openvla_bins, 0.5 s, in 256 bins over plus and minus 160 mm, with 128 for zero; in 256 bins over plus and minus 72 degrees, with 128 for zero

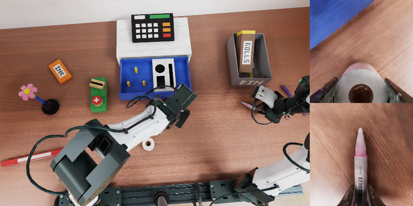R 406 25 805, -31 12 94, 52 -81 27, 12. L 82 31 779, 24 -2 97, 82 54 -20, 43. Camera 786, 0 -32 -95

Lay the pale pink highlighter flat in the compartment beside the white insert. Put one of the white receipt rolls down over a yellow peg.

72 90 103 110 145 166 0 102 88 59 128 124 119 0
